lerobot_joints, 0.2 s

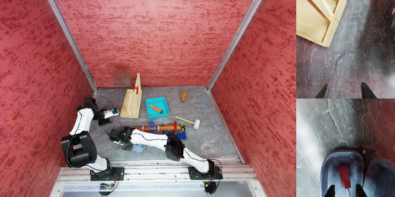R joints 73 145 135 -73 8 -7, 171 182 44, 17 7 -98, 97 -20 15, 28. L joints 17 89 69 -59 27 88, 320 321 134, 29 -38 -88, -94 -30 -18, 41. Camera -116 51 888, 64 0 -77, -1 -100 0
{"right_j1.pos": 72.6, "right_j2.pos": 145.0, "right_j3.pos": 134.8, "right_j4.pos": -73.1, "right_j5.pos": 7.8, "right_j6.pos": -6.7, "right_grip.pos": 30, "left_j1.pos": 17.2, "left_j2.pos": 88.7, "left_j3.pos": 69.2, "left_j4.pos": -59.0, "left_j5.pos": 27.0, "left_j6.pos": 88.3, "left_grip.pos": 44}

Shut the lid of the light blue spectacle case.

{"right_j1.pos": 72.1, "right_j2.pos": 142.3, "right_j3.pos": 141.1, "right_j4.pos": -79.7, "right_j5.pos": 7.1, "right_j6.pos": -6.9, "right_grip.pos": 31, "left_j1.pos": 17.2, "left_j2.pos": 88.7, "left_j3.pos": 69.2, "left_j4.pos": -59.0, "left_j5.pos": 27.0, "left_j6.pos": 88.3, "left_grip.pos": 45}
